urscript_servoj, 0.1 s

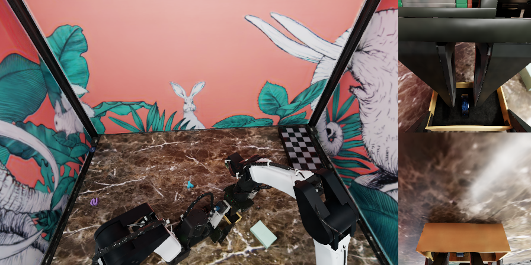R joints 29 116 79 -55 -21 84, 288 -80 30, -21 31 -93, -83 -55 0, 20. L joints -52 117 35 58 3 2, 270 -61 24, 51 -75 -41, -83 -56 0, 75. Camera -43 24 804, 70 0 -72, -4 -100 -3
servoj([0.4982, 2.0229, 1.3866, -0.9669, -0.3708, 1.4712]) # right
rq_move(203) # right
servoj([-0.9088, 2.0392, 0.6089, 1.0115, 0.0514, 0.0312]) # left
rq_move(55) # left

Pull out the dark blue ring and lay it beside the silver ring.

rq_move(207) # right
rq_move(58) # left
